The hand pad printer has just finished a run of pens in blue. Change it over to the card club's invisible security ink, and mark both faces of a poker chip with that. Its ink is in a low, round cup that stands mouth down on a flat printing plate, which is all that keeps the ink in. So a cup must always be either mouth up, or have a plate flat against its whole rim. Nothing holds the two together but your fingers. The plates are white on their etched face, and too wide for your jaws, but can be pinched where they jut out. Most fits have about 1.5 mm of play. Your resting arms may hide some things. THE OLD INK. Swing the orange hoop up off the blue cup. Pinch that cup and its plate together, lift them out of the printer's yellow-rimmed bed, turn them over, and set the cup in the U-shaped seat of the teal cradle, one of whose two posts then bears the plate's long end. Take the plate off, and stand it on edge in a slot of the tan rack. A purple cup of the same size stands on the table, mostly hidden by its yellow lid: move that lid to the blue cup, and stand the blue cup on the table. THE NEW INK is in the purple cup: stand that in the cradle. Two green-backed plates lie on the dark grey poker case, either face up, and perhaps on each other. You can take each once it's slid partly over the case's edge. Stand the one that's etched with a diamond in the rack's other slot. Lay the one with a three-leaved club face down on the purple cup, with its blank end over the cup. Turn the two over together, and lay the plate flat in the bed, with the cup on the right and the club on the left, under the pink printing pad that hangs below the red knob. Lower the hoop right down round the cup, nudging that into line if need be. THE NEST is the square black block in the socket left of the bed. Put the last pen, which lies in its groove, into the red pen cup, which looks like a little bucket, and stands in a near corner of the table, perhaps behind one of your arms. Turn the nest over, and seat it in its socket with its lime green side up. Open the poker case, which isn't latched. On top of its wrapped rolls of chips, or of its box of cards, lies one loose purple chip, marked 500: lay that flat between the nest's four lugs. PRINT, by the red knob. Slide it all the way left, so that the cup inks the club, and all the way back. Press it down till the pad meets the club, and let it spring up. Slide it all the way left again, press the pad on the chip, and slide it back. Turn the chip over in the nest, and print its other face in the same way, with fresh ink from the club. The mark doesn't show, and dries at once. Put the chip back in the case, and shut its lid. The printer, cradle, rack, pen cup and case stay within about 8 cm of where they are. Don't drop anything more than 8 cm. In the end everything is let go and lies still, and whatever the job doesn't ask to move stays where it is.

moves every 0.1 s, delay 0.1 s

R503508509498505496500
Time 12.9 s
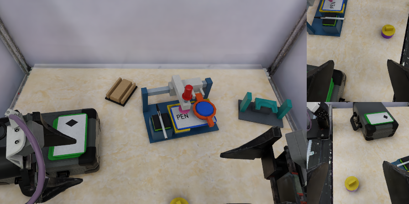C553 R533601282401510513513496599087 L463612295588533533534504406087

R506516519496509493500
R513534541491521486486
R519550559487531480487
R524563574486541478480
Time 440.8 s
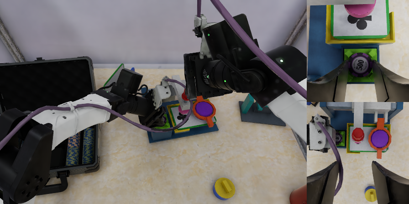C553 R531608343482570569597502523051 L512658351580558518521501402038

L499504500
L500503500500500500514
L500504499500500500509
L499504499499500500508
L499504498
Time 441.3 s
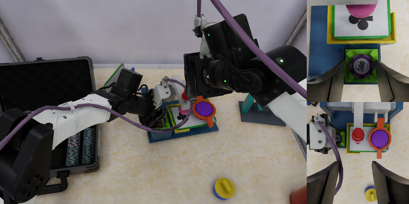C553 R531608343482570569597502523051 L512658352580557519522502402047

L499503498
L499503498
L499502498
L499502498
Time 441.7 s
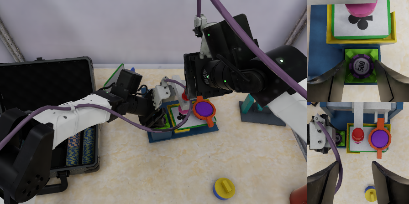C553 R531608343482570569597502523051 L512658352580557518521502402046

L499502498
L499502499
L499502498
L499502498
L499502499
L499502499
L499502499
L499502499
L499502499
L499502499
L499502499
L499500499
L499497499
L498491498
L498484498
L496473498
L495462498
L495457499
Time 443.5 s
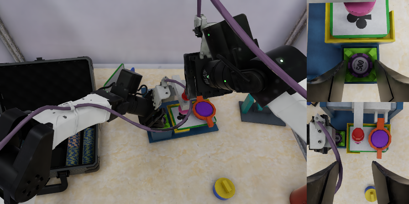C553 R531608343482570569597502523051 L512658351579558517521499402046

L496453502503499499500
L497455504505499498500
L500458505506499497500
L502461506507500496500
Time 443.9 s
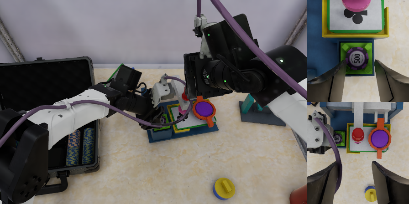C553 R531608343482570569597502523051 L510656349577562514522495403046

L504462509509500495500
L504461510509500495500
L504461510509500495500
L504463510509500495500
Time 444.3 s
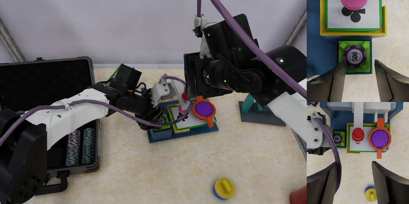C553 R531608343482570569597502523051 L509655348577562514522494403046

L504471509508500496500
L502487505504500498500
L501501503
L500509502
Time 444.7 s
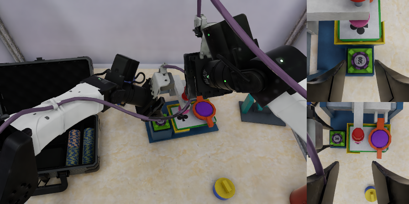C553 R531608343482570569597502523051 L510644351580557518522501402046

L500509502
L500509502
L501509501
L501509501
L501509500
L500509500
L500506499
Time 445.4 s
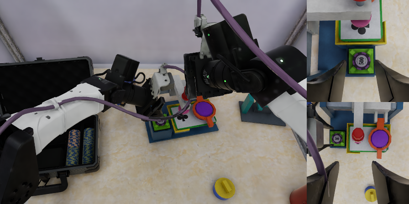C553 R531608343482570569597502523051 L510645351580557518522501402046

L500503499
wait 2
L491499495
L483498491
L470495486500500501500
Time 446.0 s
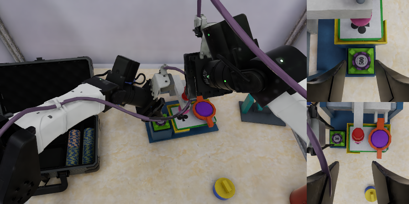C553 R531608343482570569597502523051 L510647351579558518522501402046

L460487481
L457474478503501499500
L469471480503502498500
R500504503499501499500 L470475477501504498500
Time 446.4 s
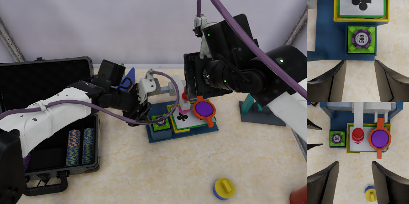C553 R531608343482570569597502523051 L498648349577560520525501403046

R500508506 L469482474499504499500
R500512509498502499500 L460489468496504500500
R500513509 L464490470496503500500
R498519513 L468486471498503498500
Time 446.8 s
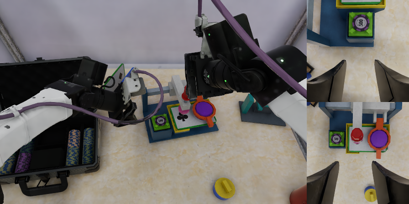C553 R532608344483570570597502523051 L488644345577560522525503403046

R496523516 L473486471498504498500
R495526517 L474489470497504498500
R494527517498501499500 L476489473497504498500
R494524515 L481491474497504497500
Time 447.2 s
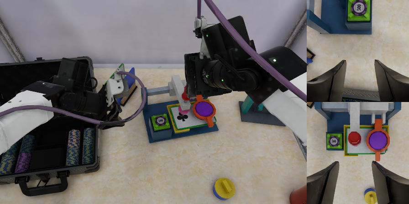C553 R532611347484570569598501521051 L479641341577560522525504403046

R493520513 L486493475496504497500
R495517511 L490494476496504497500
R496517510 L492494478496503498500
R496517510 L493494479496503498500
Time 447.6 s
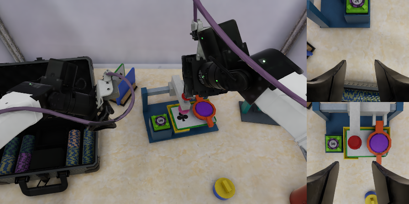C553 R531614349485570569598501520051 L474640339577560522524504403046

R495518509 L493493479497502497500
R495519509 L492493480497502497500
R495519508 L492493480497502497500
R496517507 L496493482497503497500
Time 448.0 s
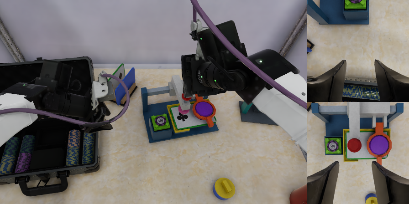C553 R531615350485570570598501520051 L471639338577560522524504403046

R496515506 L499495483496503497500
R496514505 L501496483496503497500
R495514504 L502495484496502497500
R496514504 L501495485496502497500
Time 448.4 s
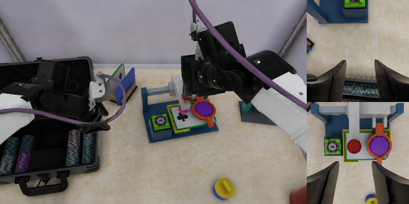C553 R531616351485570570598501520051 L470639337577560521523504403046

R496513503 L501495485496502497500
R497509502 L501496486497502498500
R498502501 L501497490
R498498500 L501499494
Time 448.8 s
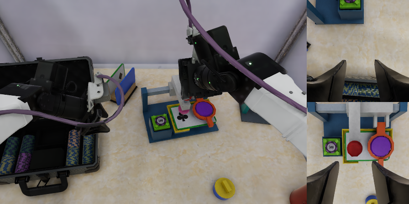C553 R530620352486572568598501520051 L470638334579558519522502402046

R499498499 L501501498
R499498499 L501502500
R500498499
R500498499
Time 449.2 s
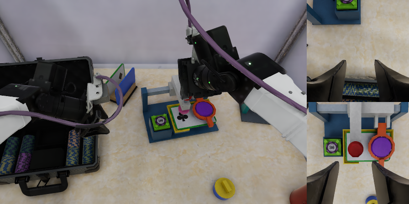C553 R530620352485572568598501520051 L470637333579558518521501402046

R500498499
R500498499
R500498499
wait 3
R500500501 L499501502
R500503503 L499501502
R499509507
R499514511
R499516511
R499519512499500500495
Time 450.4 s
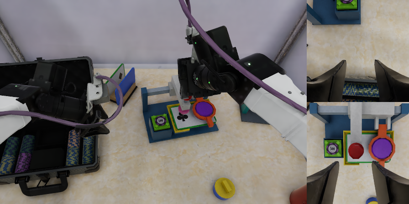C553 R530620353485571569598501520051 L470637333579558518521501402046

R498519511499500500495
R497517511
R498517510
R498515509
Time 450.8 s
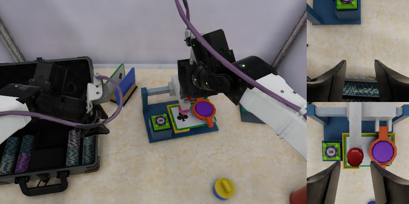C553 R529623355485571569598502520047 L470637333579558518521501402046

R499516509
R499516509
R499514508
R499512506
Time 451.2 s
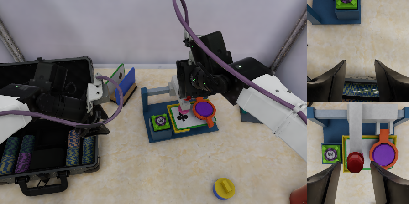C553 R529626357484571569598502520047 L470638333579558518521501402046

R499510504
R499509503
R500509503
R500509502
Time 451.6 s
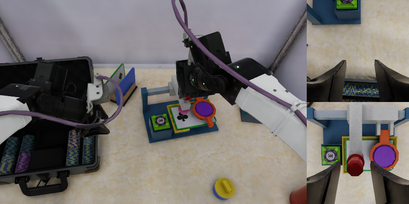C553 R529626358484570569598502520047 L470638333579558518521501402046

R500509502
R500507501499500499460
R500503501500500500460
R500499500500500500466
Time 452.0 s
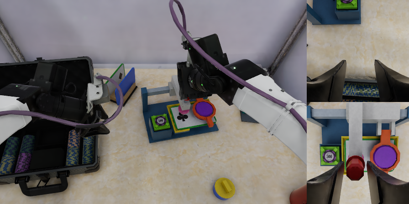C553 R529629358485572568598501521028 L470638333579558518521501402046

R501499500500500500479
R501499500500500500479
R501499500500500500479
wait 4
R496499500
R491499499
R480498497
R468498495
R459497494
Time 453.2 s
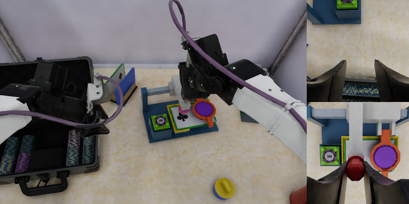C553 R528629358485572568598501521022 L470638333579558518521501402046

R451497492
R461497494
R466497496
R471497497
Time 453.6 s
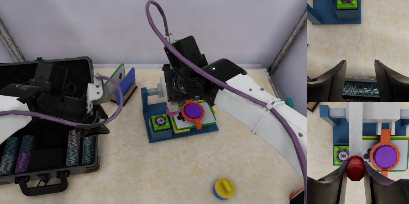C553 R518629356485572568598500521022 L470638333579558518521501402046

R470496497
R472496497
R475496498
R478496498502502502490
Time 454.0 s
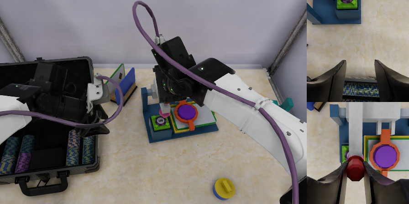C553 R512629355486573567598500521022 L470638333579558518521501402046

R479496499502501502490
R485496500502501502490
R491496501502501502490
R493496502502501502490
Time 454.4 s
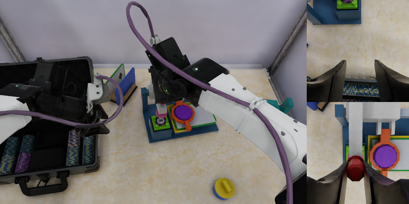C553 R510629354486573567598500521022 L470638333579558518521501402046

R495496502502501502490
R496496502502501502490
R496496502502501502490
R495496501
R494496500
R494496500
R495496501
R496496502
R496496502
R496496502
R497497502
R497497502
R497497502
R497497502
R497497502
R497497502
R497497502
R502497503
R507497504
R519497506
R530497508
R541497509
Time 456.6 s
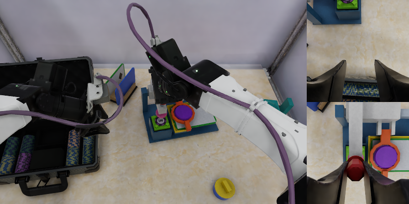C553 R510629354485572568598501521022 L470638333579558518521501402046

R550496510
R543497508
R539498507
R534498506
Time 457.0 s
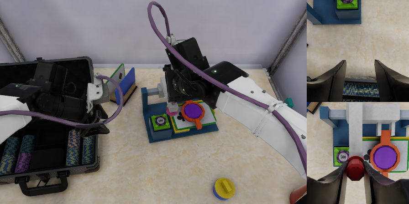C553 R519629356485571569598501520022 L470638333579558518521501402046

R535498506
R532498506
R529498505
R526498504
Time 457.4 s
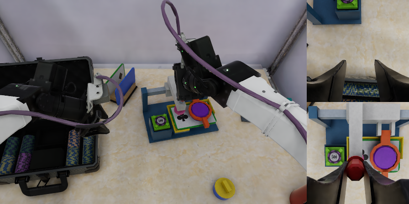C553 R525629357485571569598501521022 L470638333579558518521501402046

R524499504
R521499504
R515498502
R509498501
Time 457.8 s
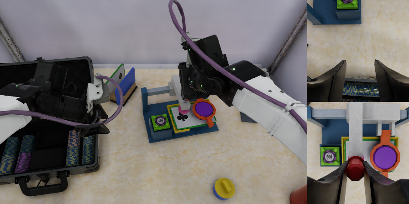C553 R529629358485571569598501521022 L470638333579558518521501402046

R508498501
R506498501
R505498501
R505498501
R505498501
R505498501
R505498501
R505498501
R505498501
R504498500
R504498500
R504498500
R505498501
R504498500
R504498500
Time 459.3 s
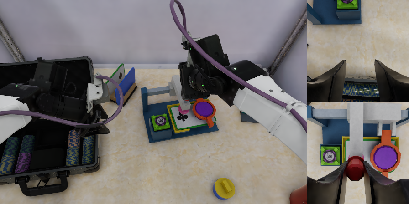C553 R529629358483571568598502522022 L470638333579558518521501402046

R504498500
R504498500
R504498500
R504498500
R503498500
R503498500
R503498500
R503499500
R504502500
R504507500
R504517500
R505528500
R505539500
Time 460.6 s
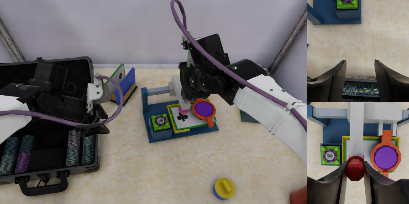C553 R529629358483571568597503522022 L470638333579558518521501402046

R506550500
R506556501499502498490
R507558500498502498490
R507555500497502497490
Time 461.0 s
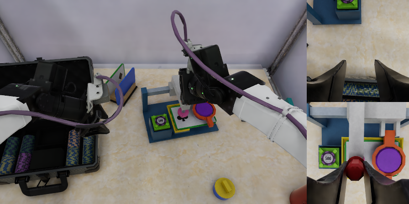C553 R528634358481568570597504522023 L470638333579558518521501402046

R507559500495502496490
R508554499493502495490
R507549499492502495490
R507538499492502495490
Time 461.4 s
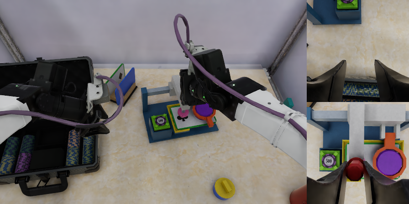C553 R528634359480565573597505522023 L470638333579558518521501402046

R507526499492502494490
R506513499492502494490
R506502499492502495490
R505497499492502495490
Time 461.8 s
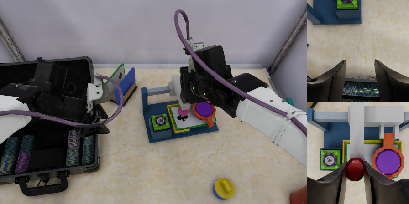C553 R528630359480566573597505522023 L470638333579558518521501402046

R505496499492502495490
R504493499494502496490
R504489499497503498490
R504488500500503499490
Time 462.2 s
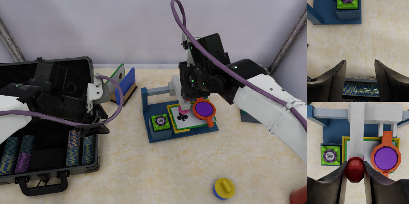C553 R528629358482572567597503523022 L470638333579558518521501402046

R504488500502503499490
R504489500503503500490
R504488500503503500490
R499489499503503500490
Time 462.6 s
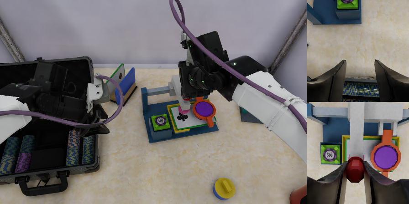C553 R528629358483573566597502523022 L470638333579558518521501402046

R493490498503503500490
R480491496503503500490
R467492494503503500490
R456493492503503500490
R450494492504501502490
R448495491504500503490
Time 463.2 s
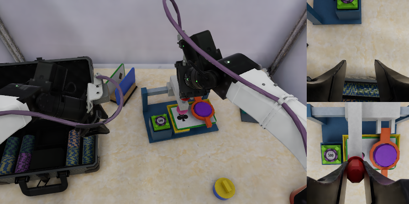C553 R526629358487575565598500519022 L470638333579558518521501402046

R454495493505500503490
R459496494504500503490
R462496494504500503490
R465497495504500503490
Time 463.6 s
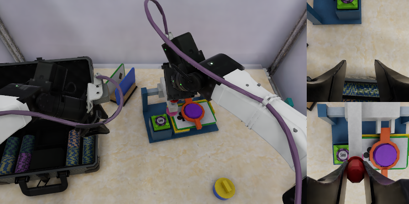C553 R518629356487575565598500519022 L470638333579558518521501402046

R467497495505499503490
R468497496505499503490
R470497496505499503490
R470498496504499503490
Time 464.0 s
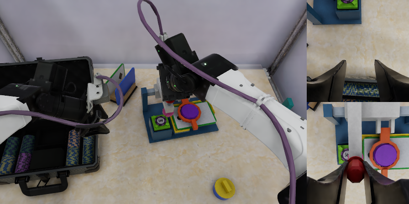C553 R515629355488575565598500519022 L470638333579558518521501402046

R472498496504499503490
R476498497504499503490
R479498498504499503490
R480498498504499503490
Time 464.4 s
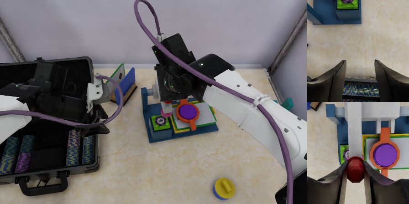C553 R514629355488575566598500518022 L470638333579558518521501402046

R479498498504499503490
R479498498504499503490
R479498498504499503490
R479498498504499503490
R480498498504499503490
R482498499504499503490
R488499500503499503490
R493499501
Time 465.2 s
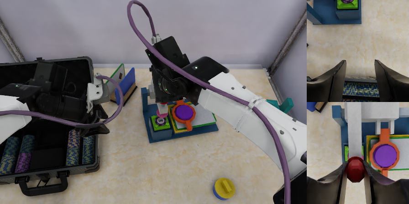C553 R510629354487573567598500518022 L470638333579558518521501402046

R497499501
R497499501
R497499501
R497499501
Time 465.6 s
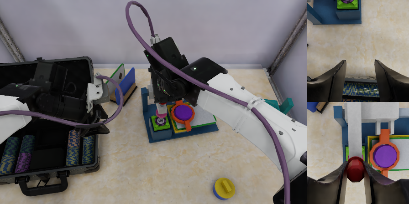C553 R510629354487572568598500518022 L470638333579558518521501402046

R497499501
R497499501
R497499501
R497499501
